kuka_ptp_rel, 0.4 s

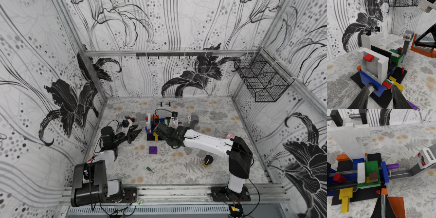R joints 59 106 86 -44 46 56, 322 -3 181, 78 -11 -62, -14 -99 -1, 4. L joints 9 76 22 36 60 13, 319 213 177, 61 -78 -15, -78 -62 0, 33. Camera -129 58 895, 64 0 -77, -1 -100 -1

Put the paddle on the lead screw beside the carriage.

R: PTP_REL {A1 -0.22, A2 4.24, A3 2.15, A4 6.33, A5 -1.66, A6 -6.17}
R: GRIP(0.0)
L: GRIP(33.8)
